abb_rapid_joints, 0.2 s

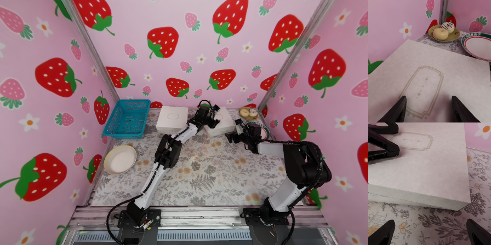R joints 2 104 48 21 -16 -13, 462 -244 65, 78 30 -55, 37 -93 2, 94. L joints -35 151 129 -4 18 10, 554 -137 104, 52 -74 -42, -82 -57 -1, 61. Camera -51 89 798, 64 -1 -77, -1 -100 0
T_ROB_R: MoveAbsJ [2.2,104.5,48.0,21.4,-16.1,-12.5], vmax, fine, tool0;
T_ROB_R: g_MoveTo 94.4;
T_ROB_L: MoveAbsJ [-34.9,150.6,128.5,-4.4,18.3,9.5], vmax, fine, tool0;
T_ROB_L: g_MoveTo 60.8;

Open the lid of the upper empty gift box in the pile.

T_ROB_R: MoveAbsJ [2.8,106.5,50.6,21.1,-15.7,-11.7], vmax, fine, tool0;
T_ROB_R: g_MoveTo 95.4;
T_ROB_L: MoveAbsJ [-35.0,151.2,126.5,-1.8,17.7,9.2], vmax, fine, tool0;
T_ROB_L: g_MoveTo 61.6;
